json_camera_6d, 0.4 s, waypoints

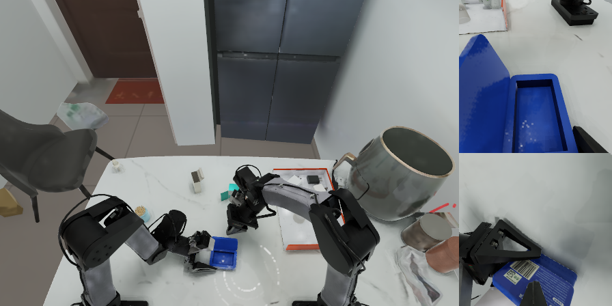R -1 258 794, -53 71 46, 84 37 40, 0. L -48 342 794, 90 38 20, -17 74 -65, 71. Camera 846, -1 -64 -77
{"right": {"position": [-0.001, 0.258, 0.794], "rotation": [-0.113, -0.599, 0.793, 0.841, 0.367, 0.398], "gripper": 0.000}, "left": {"position": [-0.048, 0.342, 0.794], "rotation": [0.396, -0.554, -0.732, -0.168, 0.740, -0.651], "gripper": 0.071}}

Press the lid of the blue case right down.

{"right": {"position": [0.000, 0.259, 0.800], "rotation": [-0.102, -0.620, 0.778, 0.839, 0.366, 0.401], "gripper": 0.000}, "left": {"position": [-0.050, 0.343, 0.795], "rotation": [0.401, -0.551, -0.732, -0.157, 0.746, -0.647], "gripper": 0.057}}
